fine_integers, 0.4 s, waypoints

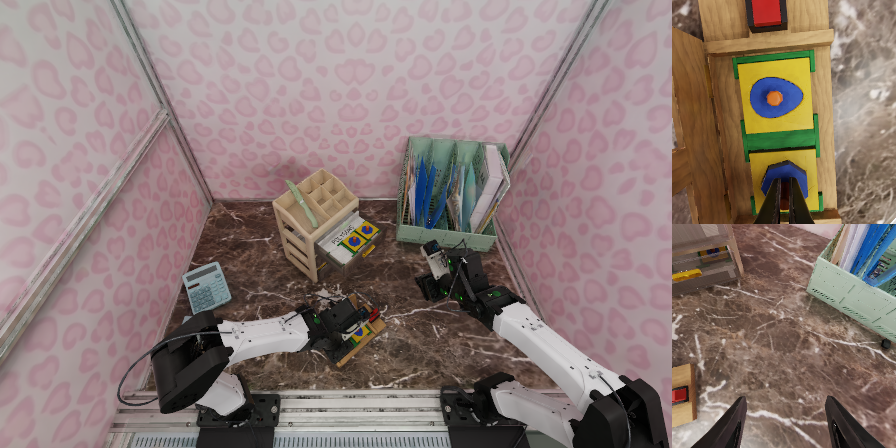R 301 -198 153, 67 24 -71, 40 -91 7, 63. L 155 50 40, 17 -26 -95, -83 -56 0, 8. Camera -117 55 887, 64 1 -77, 0 -100 -1
30099,-19798,15265,-27486,-6146,-11614,6346,15459,5009,4047,26139,-13880,4215,841

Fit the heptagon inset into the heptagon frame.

30443,-17469,16514,-26468,-6870,-12130,6394,15482,5096,3754,26165,-13803,4190,0
